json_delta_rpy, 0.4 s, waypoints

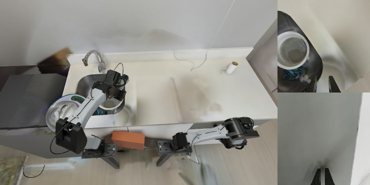R 154 -596 69, 85 -4 -53, -52 8 -85, 8. L 290 80 366, 40 -29 -87, -58 -81 0, 20. Camera -196 -1 1122, 55 -3 -84, -5 -100 0

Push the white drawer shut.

{"right": {"position": {"x": -17.4, "y": 9.8, "z": 37.1}, "rotation": {"roll": -1.9, "pitch": -3.5, "yaw": 4.6}, "grip": 0.10}, "left": {"position": {"x": -0.2, "y": 0.0, "z": -0.2}, "rotation": {"roll": 0.1, "pitch": 0.0, "yaw": 0.0}}}
